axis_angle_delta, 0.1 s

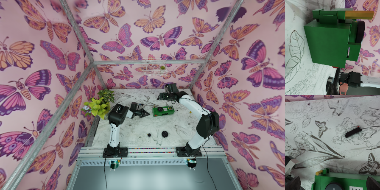R 434 -128 207, 57 29 -77, 15 -96 -25, 91. L 329 12 54, -1 -97 -26, -1 -26 97, 0. Camera -114 77 889, 65 0 -76, -1 -100 0

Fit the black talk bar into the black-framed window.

right position: 3.4 -0.7 -0.7; rotation: -0.33 -0.47 0.82 10.0; gripper: 9.2
